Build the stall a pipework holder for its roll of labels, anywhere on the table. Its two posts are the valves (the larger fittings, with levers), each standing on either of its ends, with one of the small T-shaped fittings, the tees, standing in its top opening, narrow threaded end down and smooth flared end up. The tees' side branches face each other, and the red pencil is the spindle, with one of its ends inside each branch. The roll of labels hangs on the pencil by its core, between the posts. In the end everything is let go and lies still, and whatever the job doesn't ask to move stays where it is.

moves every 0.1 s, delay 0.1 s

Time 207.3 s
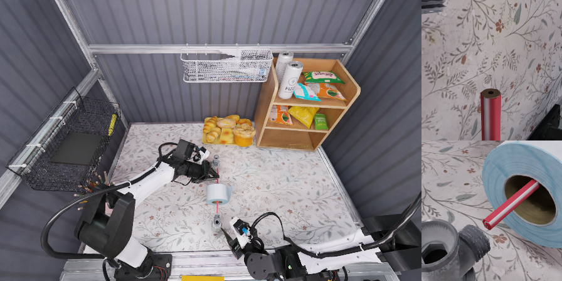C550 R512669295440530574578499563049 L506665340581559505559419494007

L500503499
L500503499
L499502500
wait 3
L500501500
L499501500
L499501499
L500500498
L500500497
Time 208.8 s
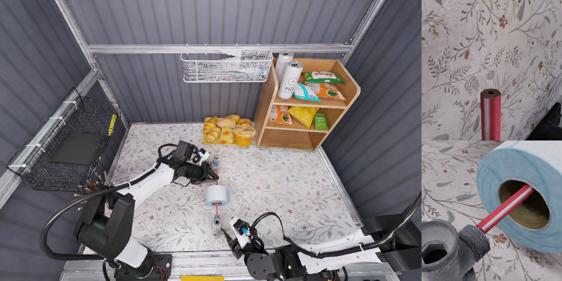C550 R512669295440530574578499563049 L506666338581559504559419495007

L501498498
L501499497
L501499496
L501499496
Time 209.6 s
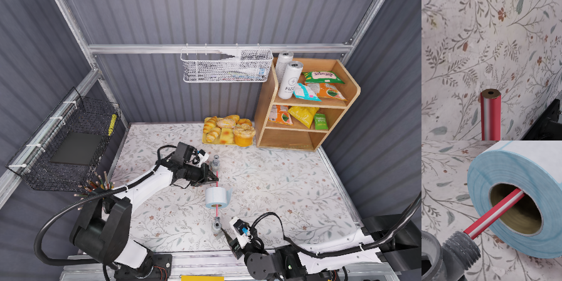C550 R512669295440530574578499563049 L505666336581559504559419495007

hold
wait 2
L501499502
L500500504
L500500506
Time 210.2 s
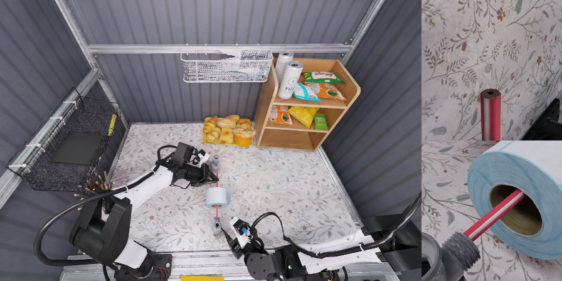C550 R512669295440530574578499563049 L506665336581558504559419495007

L500500509
L500500511
L500500513
L501500513
L500502513
L499504511
L499504509
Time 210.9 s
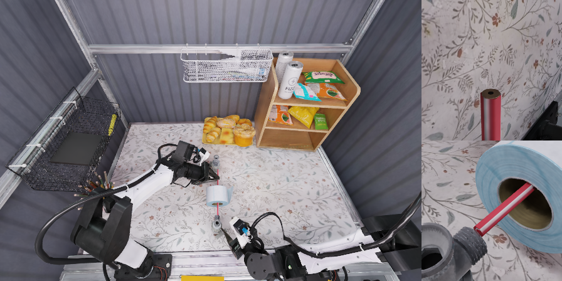C550 R512669295440530574578499563049 L506664338581558505558419494007

L498504508
L498504508
L498504508
L499504508
L499503506
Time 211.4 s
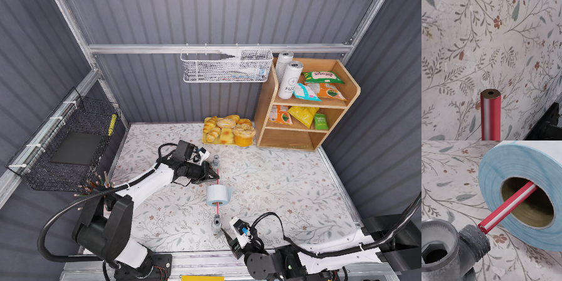C550 R512669295440530574578499563049 L506665339581558505559419494007

L499502503
hold
hold
hold
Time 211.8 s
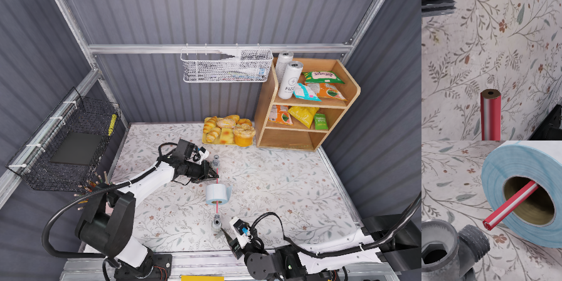C550 R512669295440530574578499563049 L506666340581559505559420494007

hold
L501501498
L502502497
L501503496
L501503495
L501503495
L501503495
L501503495
L501503495
L501503495
L500501497
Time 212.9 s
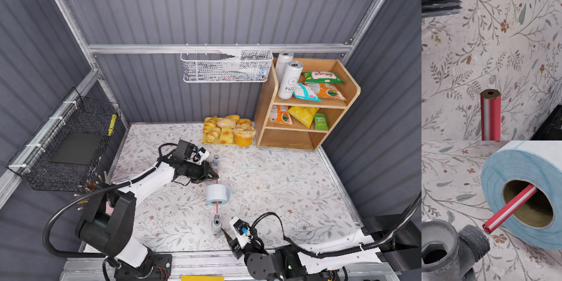C550 R512669295440530574578499563049 L505667339581559505559420494007

L501498498
L501496499
L501496500
L500497500
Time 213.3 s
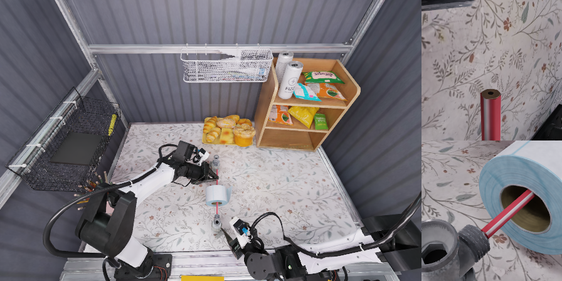C550 R512669295440530574578499563049 L506667339581559504559420495007

L500497500
L500497500
L500498500
hold
hold
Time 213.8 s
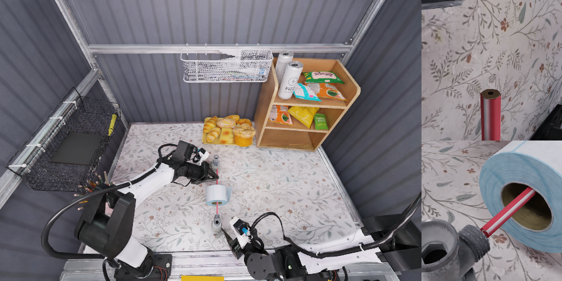C550 R512669295440530574578499563049 L506666339581559505559419494007

hold
L499500500
L498500501
L499501500
L500501499
L500501498
L500501498
L500501497
L499501496
L499501496
L499501497
L499502496
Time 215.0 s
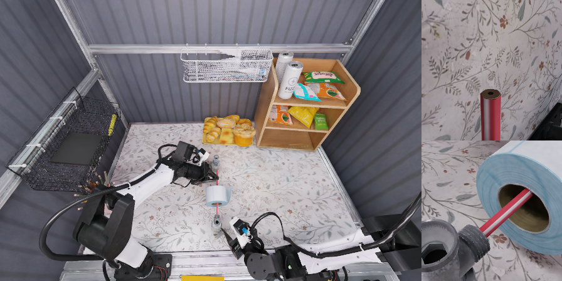C550 R512669295440530574578499563049 L505666338581559505559419494007

L499502495
L500502495
L500502496
L500501498
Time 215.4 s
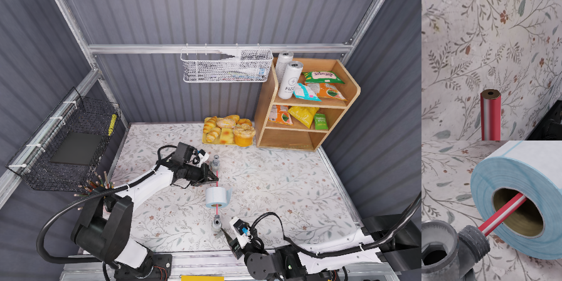C550 R512669295440530574578499563049 L505666337581559504559419494007

L499502498
hold
hold
hold
